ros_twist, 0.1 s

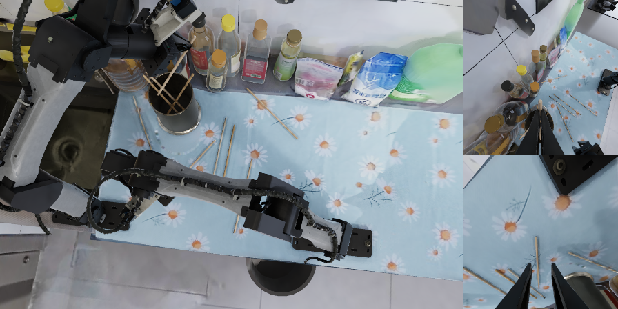R 86 126 68, 2 6 -100, 59 81 6, 30. L 324 71 346, 36 -62 -70, -85 -53 3, 3. Camera -8 -53 1021, 19 2 -98, 11 -99 0

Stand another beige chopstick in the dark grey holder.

right_twist: {linear: {x: -0.004, y: 0.002, z: 0.005}, angular: {x: -0.01, y: 0.03, z: 0.01}}
right_gripper: {position: 0.031}
left_twist: {linear: {x: 0.001, y: -0.004, z: -0.003}, angular: {x: 0.01, y: 0.01, z: 0.03}}
left_gripper: {position: 0.000}
